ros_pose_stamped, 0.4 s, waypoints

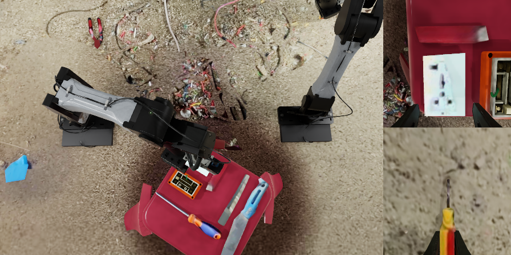R 407 -526 32, 4 -39 -92, -97 -23 6, 16. L -169 20 264, -20 -29 -94, -83 55 1, 61. Camera -255 21 1019, 21 0 -98, -2 -100 0
right_pose: {position: {x: 0.4074, y: -0.5262, z: 0.0319}, orientation: {x: 0.773, y: -0.602, z: 0.137, w: 0.144}}
right_gripper: {position: 0.0165}
left_pose: {position: {x: -0.1689, y: 0.0201, z: 0.2640}, orientation: {x: 0.467, y: -0.866, z: 0.080, w: 0.158}}
left_gripper: {position: 0.0611}

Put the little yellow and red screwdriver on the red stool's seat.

right_pose: {position: {x: 0.3537, y: -0.4600, z: 0.1290}, orientation: {x: 0.893, y: -0.399, z: 0.190, w: 0.087}}
right_gripper: {position: 0.0000}
left_pose: {position: {x: -0.1074, y: 0.0607, z: 0.3078}, orientation: {x: 0.578, y: -0.787, z: 0.125, w: 0.173}}
left_gripper: {position: 0.0601}
